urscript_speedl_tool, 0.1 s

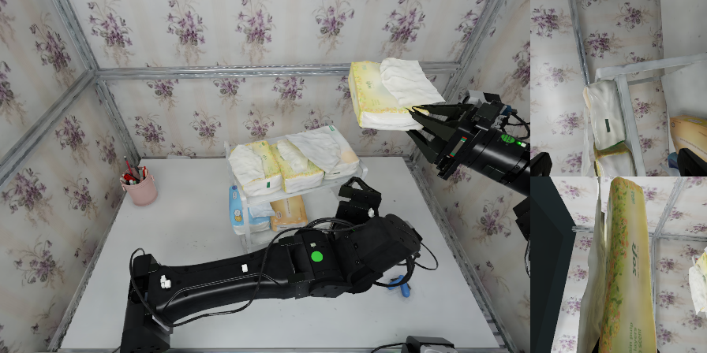R 211 241 348, -73 -7 68, -1 100 9, 20. L 163 441 346, 24 25 94, -12 97 -23, 92. Camera 807, -1 73 69, 100 1 0

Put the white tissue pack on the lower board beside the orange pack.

speedl(in_tool([0.000, 0.000, 0.000, 0.00, 0.00, 0.00]), a=5) # right
rq_move(255) # right
speedl(in_tool([-0.002, -0.004, 0.004, 0.00, 0.00, 0.00]), a=5) # left
rq_move(3) # left
